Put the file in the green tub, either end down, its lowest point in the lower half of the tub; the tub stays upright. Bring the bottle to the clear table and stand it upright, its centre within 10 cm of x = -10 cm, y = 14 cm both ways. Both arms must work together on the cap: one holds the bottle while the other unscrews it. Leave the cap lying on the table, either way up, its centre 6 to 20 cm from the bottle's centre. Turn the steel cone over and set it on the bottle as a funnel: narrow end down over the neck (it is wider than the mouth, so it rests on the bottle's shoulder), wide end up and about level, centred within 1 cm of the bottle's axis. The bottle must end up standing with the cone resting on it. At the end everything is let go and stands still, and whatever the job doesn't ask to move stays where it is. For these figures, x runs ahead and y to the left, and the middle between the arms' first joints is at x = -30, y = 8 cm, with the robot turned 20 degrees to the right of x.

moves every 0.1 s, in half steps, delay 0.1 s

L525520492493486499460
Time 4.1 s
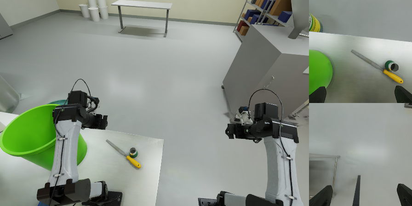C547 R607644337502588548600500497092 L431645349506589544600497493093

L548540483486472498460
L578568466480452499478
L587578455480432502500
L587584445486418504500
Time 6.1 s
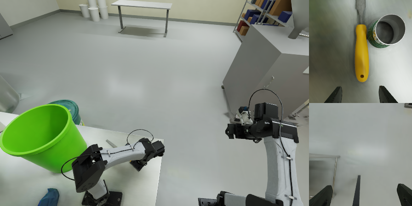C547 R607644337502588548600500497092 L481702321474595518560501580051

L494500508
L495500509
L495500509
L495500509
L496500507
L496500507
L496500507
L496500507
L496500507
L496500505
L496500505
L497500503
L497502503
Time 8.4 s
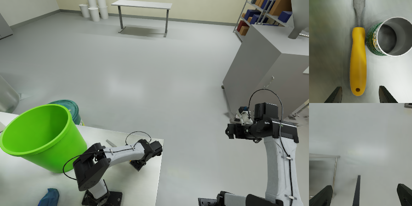C547 R607644337502588548600500497092 L479710324475595519557498582051

L473556511498506506500
L479532506498506506460
L486514501498506506460
L494504501499506504470
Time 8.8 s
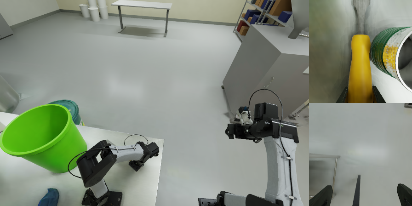C547 R607644337502588548600500497092 L476718326474595519557499582028

L494502501499504504474
L494502501500504503474
L496502502500504503474
L488472490497504503490
L484442479495504503490
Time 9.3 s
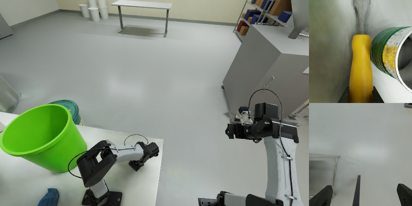C547 R607644337502588548600500497092 L475718326473595519557500582027

L467406452490504499490
L467382436492504491490
L472364443496506476490
L479358454500508469490
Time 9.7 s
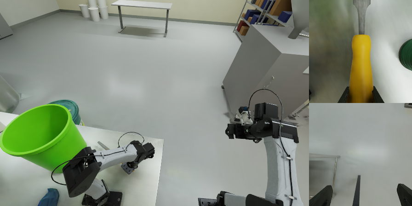C547 R607644337502588548600500497092 L465705315468594509557511581027

L497348497512512461490
L510342532522516458490
L511338559531516460490
L500338565535516467490
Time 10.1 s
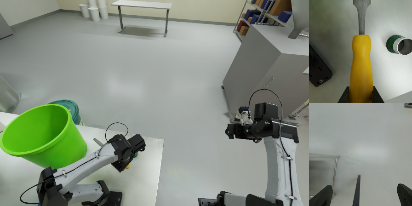C547 R607644337502588548600500497092 L464681314487598516559495581027

L489338566542514472490
L477338564545510475490
L464338559546504479490
L455338554548500480490
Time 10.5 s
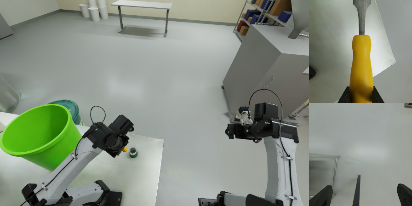C547 R607644337502588548600500497092 L462656327503593536555468577027

L444340545549492481490
L437342541549488481490
L432348534550480477490
L427354531549474473490
